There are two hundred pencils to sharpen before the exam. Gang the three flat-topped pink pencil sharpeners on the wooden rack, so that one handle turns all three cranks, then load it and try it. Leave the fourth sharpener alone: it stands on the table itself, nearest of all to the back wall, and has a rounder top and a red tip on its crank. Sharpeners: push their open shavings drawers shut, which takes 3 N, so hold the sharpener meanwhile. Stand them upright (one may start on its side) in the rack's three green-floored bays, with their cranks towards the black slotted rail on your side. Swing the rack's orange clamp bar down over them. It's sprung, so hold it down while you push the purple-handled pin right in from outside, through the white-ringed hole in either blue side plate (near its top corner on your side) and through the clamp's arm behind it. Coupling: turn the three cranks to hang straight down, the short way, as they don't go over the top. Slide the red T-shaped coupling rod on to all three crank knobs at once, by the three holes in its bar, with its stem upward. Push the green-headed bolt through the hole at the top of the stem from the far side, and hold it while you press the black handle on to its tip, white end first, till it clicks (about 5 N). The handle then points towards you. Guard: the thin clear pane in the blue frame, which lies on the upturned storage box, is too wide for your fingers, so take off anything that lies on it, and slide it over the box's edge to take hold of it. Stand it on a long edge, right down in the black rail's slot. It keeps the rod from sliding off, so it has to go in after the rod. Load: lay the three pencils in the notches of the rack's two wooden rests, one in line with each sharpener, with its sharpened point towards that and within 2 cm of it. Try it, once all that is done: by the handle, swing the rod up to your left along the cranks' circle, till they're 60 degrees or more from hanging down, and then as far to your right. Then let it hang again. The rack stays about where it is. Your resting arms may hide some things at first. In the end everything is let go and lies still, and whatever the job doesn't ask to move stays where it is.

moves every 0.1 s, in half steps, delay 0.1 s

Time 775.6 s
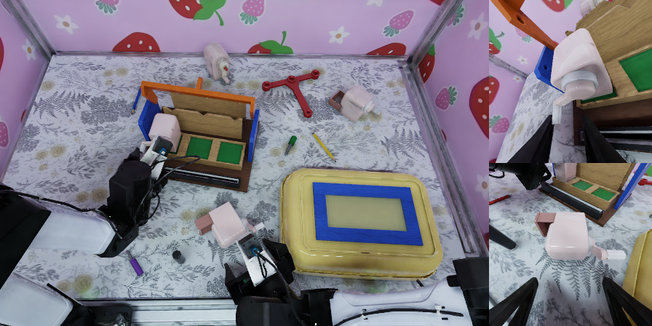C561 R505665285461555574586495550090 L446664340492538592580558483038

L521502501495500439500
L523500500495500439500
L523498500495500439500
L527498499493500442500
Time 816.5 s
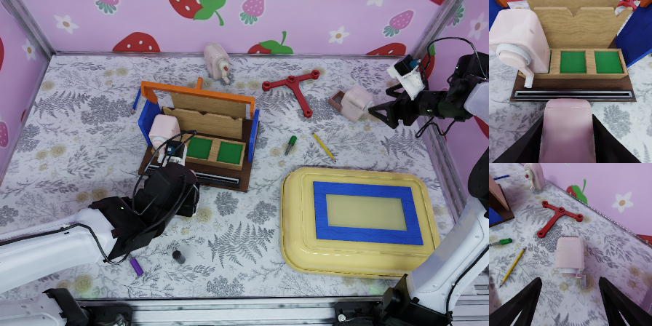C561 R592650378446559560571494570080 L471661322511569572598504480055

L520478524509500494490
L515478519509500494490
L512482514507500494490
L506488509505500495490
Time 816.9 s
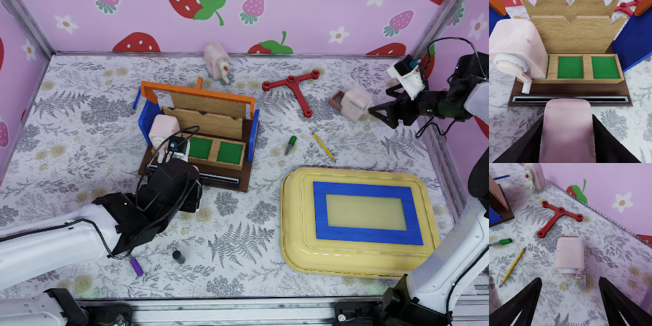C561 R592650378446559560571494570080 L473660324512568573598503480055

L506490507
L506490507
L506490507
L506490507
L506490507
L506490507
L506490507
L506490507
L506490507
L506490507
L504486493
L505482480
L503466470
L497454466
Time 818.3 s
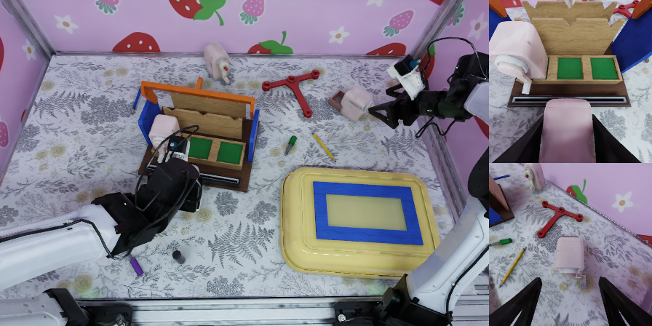C561 R592650378446559560571494570080 L474659323514567573598502480055

L495454481
L492472492492496508490
L494506508485496514490
L496530517481496515490
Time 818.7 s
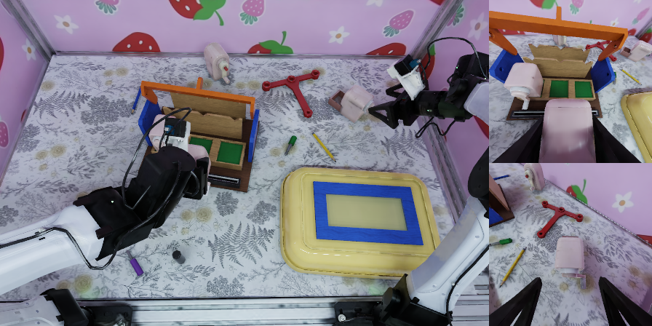C561 R592650378446559560571494570080 L480642327522554581597492479055

L493552512478498518490
L487556524481500513490
L484548533484502510490
L484542535485504508490
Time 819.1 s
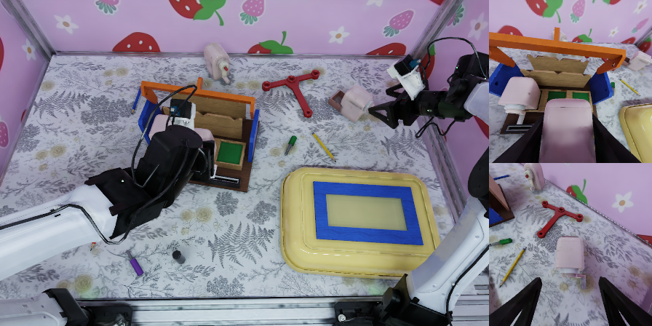C561 R592650378446559560571494570080 L482640336521553582598491481055

L484548535485506508490
L486558526484508508490
L485566522482508511490
L487568514480508511490
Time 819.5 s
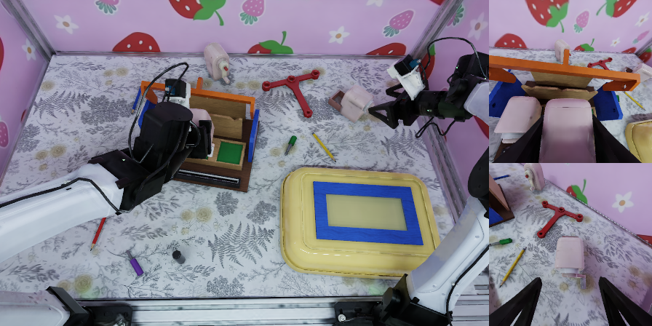C561 R592650378446559560571494570080 L480639347521550584598489482055

L493562496478508512490
L495562487478506512490
L496566483478506512490
L492574484478504512490
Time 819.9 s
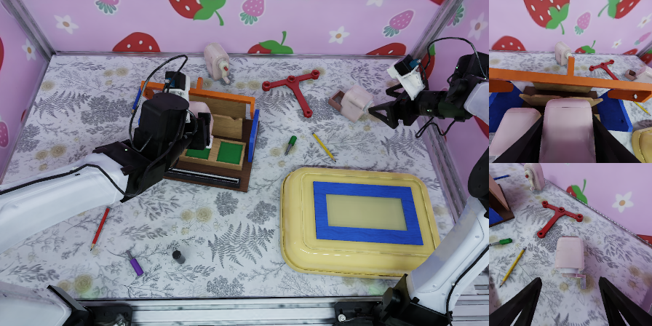C561 R592650378446559560571494570080 L480640352522549584597488481055

L487578483476504512490
L487576483476504512490
L491572480476504512490
L492572477476504512490
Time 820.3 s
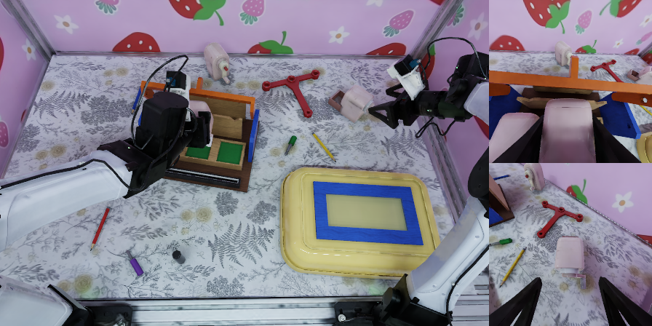C561 R592650378446559560571494570080 L479642355522549584598489481055

L494572475476504512490
L493568471476504512490
L492566469476504512490
L492562467476504512490
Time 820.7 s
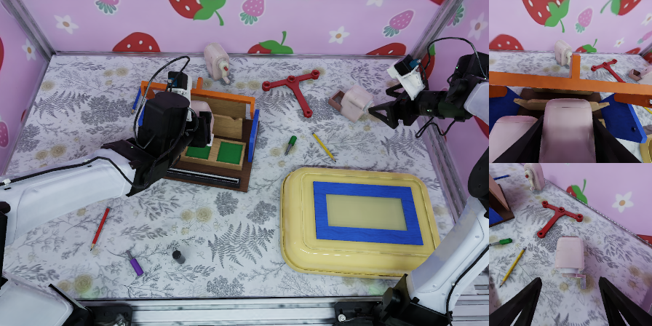C561 R592650378446559560571494570080 L480644356522549584597489481055

L490564468476504512490
L490564468476502512490
L490564468476502512490
L490562468476502512490
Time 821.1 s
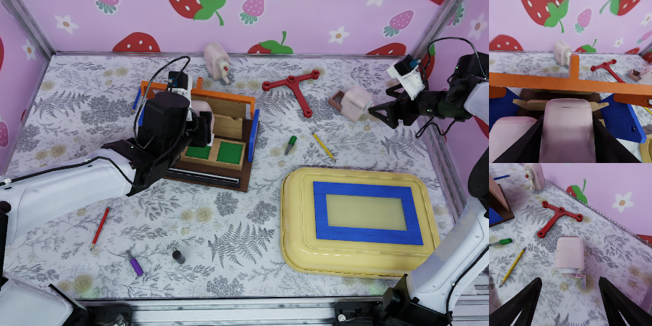C561 R592650378446559560571494570080 L480644356523549584597489480055

L490558468478502512490
L490548469482502509490
L490540476485500508490
L491528482489500505490
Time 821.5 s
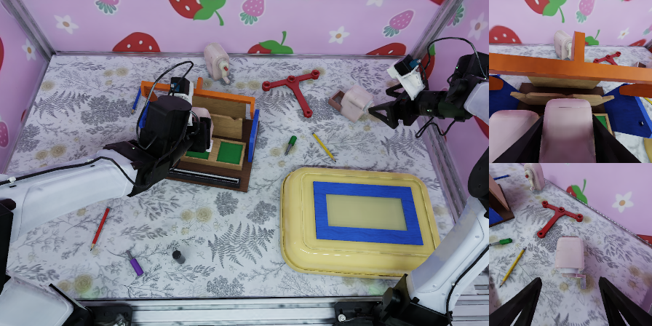C561 R592650378446559560571494570080 L479649354522555581598491480055

L496514491493500504490
L497504497
hold
L500496502
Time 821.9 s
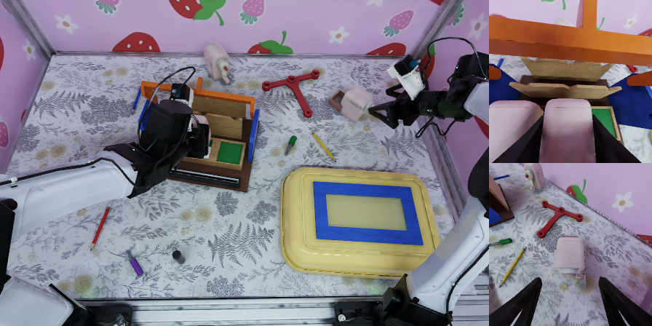C561 R592650378446559560571494570080 L478652351520559578598493480055

L503494503
L503494503
L501494504
L501494504
L501494504
L503494503
L503494503
L506502500
L508508498
L508516498
L508524498
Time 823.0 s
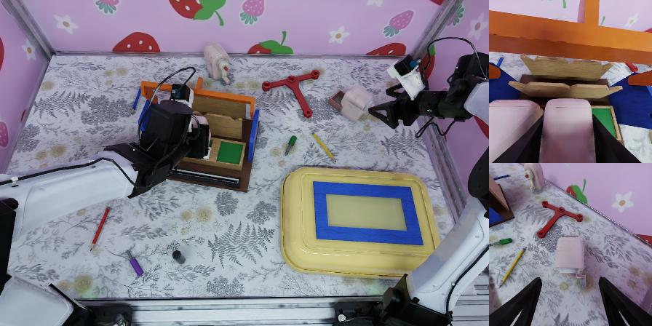C561 R592650378446559560571494570080 L478652351520559578598492480055

L505524497
L502524493
L500516494
L501510496
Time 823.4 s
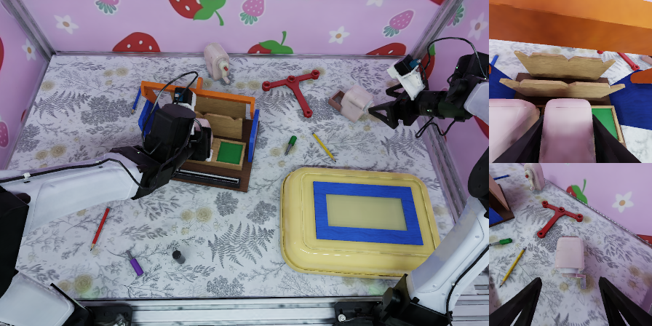C561 R592650378446559560571494570080 L479655351521559578598492480055

L497506497
L495508497
L488510495
L482510494
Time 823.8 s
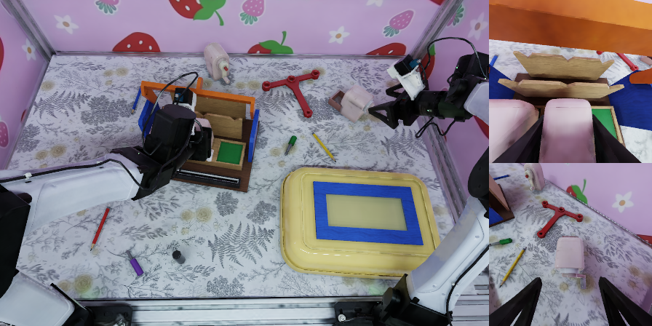C561 R592650378446559560571494570080 L479655352521558578598492480055

L479510491
L480506486
L483508482
L486508479
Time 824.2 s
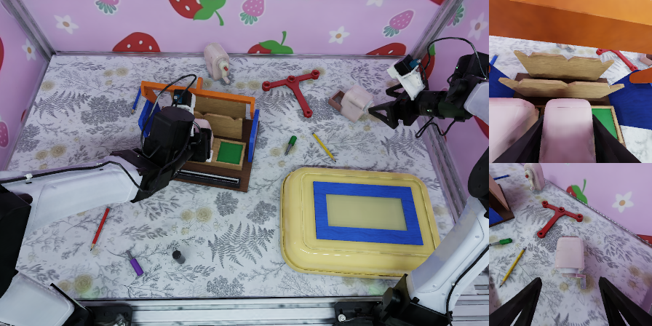C561 R592650378446559560571494570080 L479655351522557579598491480055

L487510481498500507490
L490510484494500508490
L491512488493500512490
L493512489489500515490
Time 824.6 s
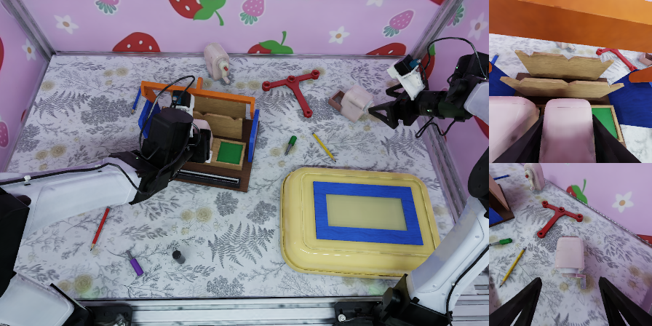C561 R592650378446559560571494570080 L478655351522557579597491480055

L494514493488500519490
L499514494486500520490
L501514498488500519490
L501512498490500519490
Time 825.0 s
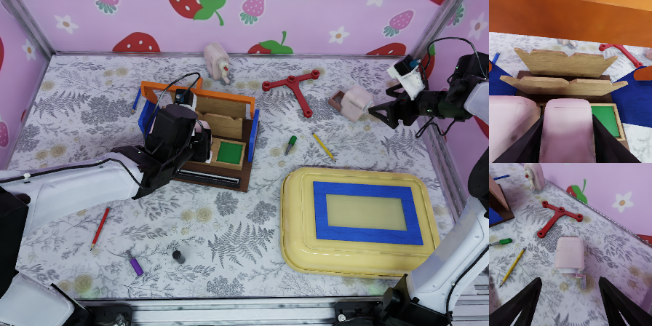C561 R592650378446559560571494570080 L479655351519562577598494481055

L499512496492500517490
L497514495493500514490
L497514495495502512490
L496512493496502509490
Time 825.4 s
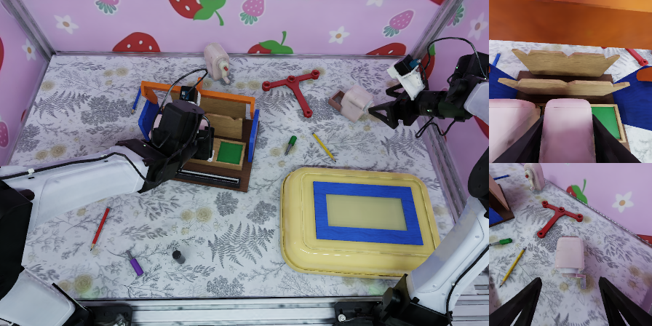C561 R592650378446559560571494570080 L479655351516564575598497481055

L496512493496502509490
L496512493496502509490
L494512493496502509490
L495512495496500507515
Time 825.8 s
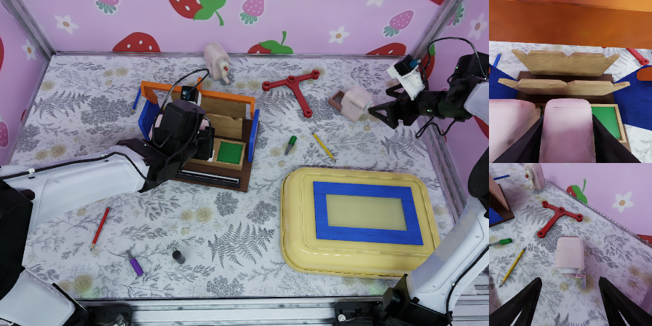C561 R592650378446559560571494570080 L479655351516564575598499481055

L495512495496500507515
L494508493495500505514
L499498494
L499484488
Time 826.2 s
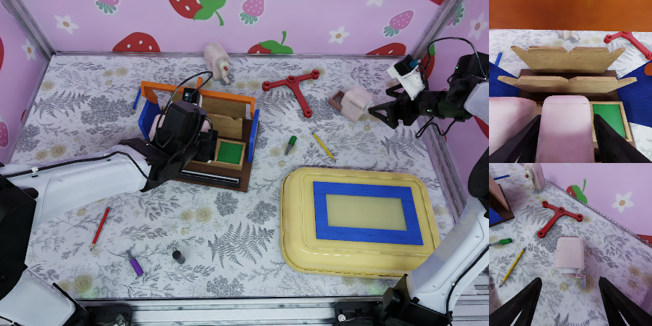C561 R592650378446559560571494570080 L478657351513567574598502480069

L500472484
L498460476
L495448470505498495500
L492440459506498492500
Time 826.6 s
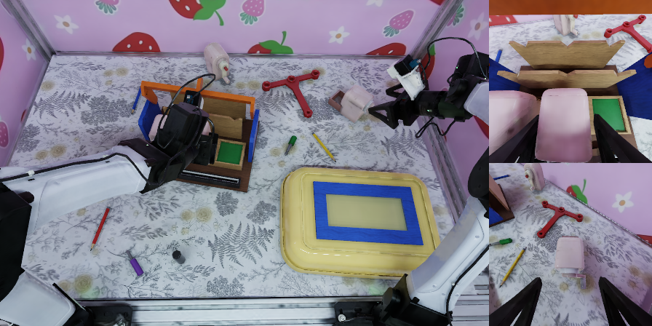C561 R592650378446559560571494570080 L479656348513568572598504479069

L489444449506496492500
L491450432508494483500
L497452422510492475500
L496464437510492475500
